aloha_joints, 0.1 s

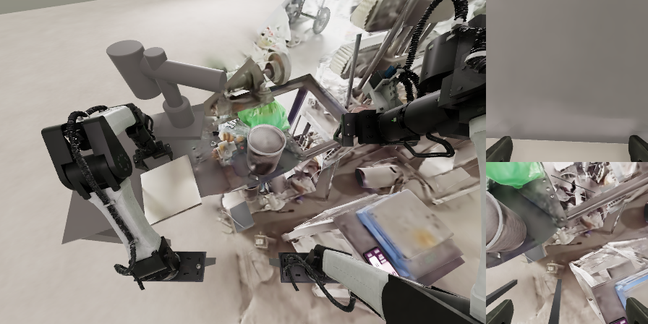R joints -14 77 98 -83 -5 -12, 279 -277 305, 48 -2 -88, -1 -100 2, 94. L joints 20 129 100 -71 0 -12, 363 356 16, -17 -6 -98, 52 -85 -3, 94. Camera 25 0 599, 52 0 -86, 1 -100 0
[0.347, 2.248, 1.738, -1.238, -0.001, -0.201, 1.00, -0.237, 1.349, 1.718, -1.447, -0.089, -0.216, 1.00]

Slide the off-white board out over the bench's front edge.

[0.322, 2.126, 1.564, -1.179, 0.025, -0.160, 1.00, -0.237, 1.349, 1.718, -1.447, -0.089, -0.216, 1.00]
